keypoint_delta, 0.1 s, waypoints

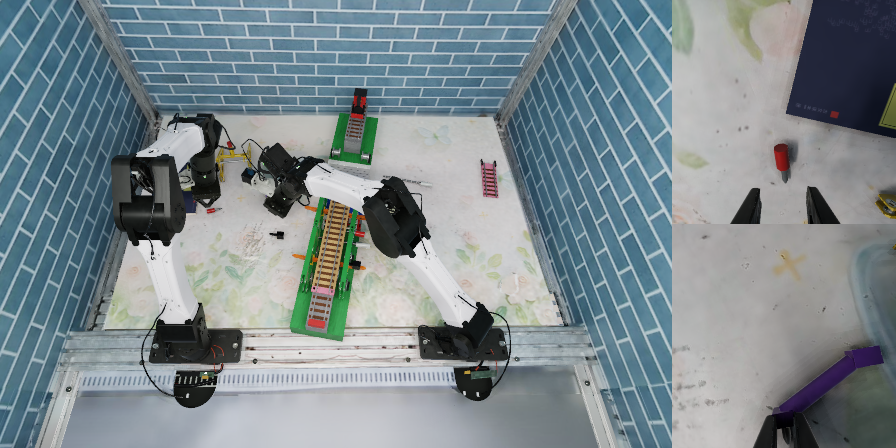R -157 867 543, -47 87 15, 38 4 92, 12. L -328 826 540, -22 97 -7, -31 0 95, 30. Camera 890, 2 87 49, 100 -2 0

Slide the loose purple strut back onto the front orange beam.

R503474503496494520487492497 L500500500499500505502500496
